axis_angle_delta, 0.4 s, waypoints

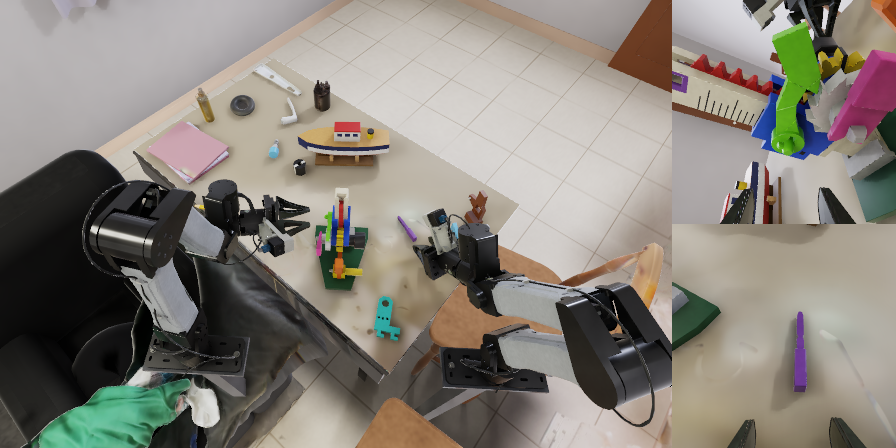R 265 -180 48, 69 44 -58, 53 -85 -1, 44. L 286 100 111, 24 -96 -14, -42 2 -91, 38. Camera -189 0 857, 53 3 -85, 5 -100 -1

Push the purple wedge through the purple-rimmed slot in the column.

right position: 3.9 1.6 -3.3; rotation: -0.09 0.02 -1.00 3.7; gripper: 4.4
left position: 0.0 0.0 0.0; gripper: 3.9
